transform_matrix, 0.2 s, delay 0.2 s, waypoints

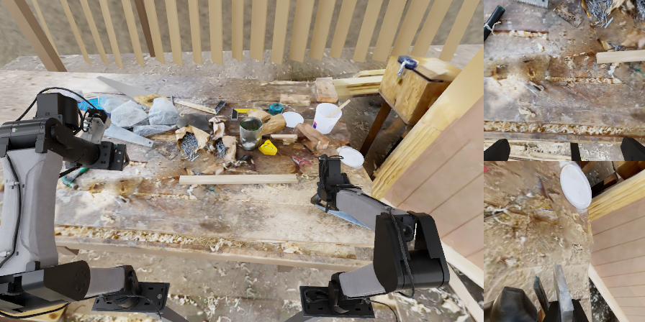R 364 -374 116, 58 -55 -60, -3 -75 66, 12. L 275 354 325, 51 1 -86, 0 -100 -1, 92. Camera -125 -8 817, 64 0 -77, 2 -100 2
right matrix: 0.811 -0.029 0.585 0.364 0.368 -0.751 -0.548 -0.374 0.455 0.660 -0.598 0.116; gripper: 0.012
left matrix: 0.859 -0.003 0.512 0.275 -0.009 -1.000 0.010 0.354 0.512 -0.013 -0.859 0.325; gripper: 0.092

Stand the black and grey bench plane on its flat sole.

right matrix: 0.663 -0.357 0.658 0.369 0.319 -0.661 -0.679 -0.370 0.678 0.660 -0.324 0.141; gripper: 0.000
